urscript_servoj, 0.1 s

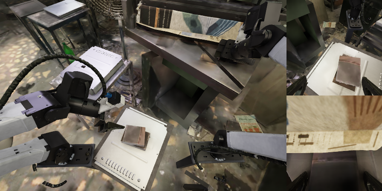R joints -5 70 64 -40 13 12, 340 -376 227, 66 -28 -70, -39 -92 0, 93. L joints -41 48 27 -24 37 33, 114 77 130, 3 -82 -57, -100 -2 -2, 92. Camera -90 6 563, 56 -3 -83, -2 -100 1
servoj([-0.0905, 1.2206, 1.1201, -0.7025, 0.2194, 0.2182]) # right
rq_move(2) # right
servoj([-0.7125, 0.8341, 0.4656, -0.4269, 0.6452, 0.5725]) # left
rq_move(3) # left

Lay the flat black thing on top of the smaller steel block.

servoj([-0.0932, 1.2191, 1.1121, -0.6783, 0.2125, 0.2043]) # right
rq_move(0) # right
servoj([-0.6463, 0.8124, 0.5538, -0.5644, 0.5576, 0.5129]) # left
rq_move(1) # left
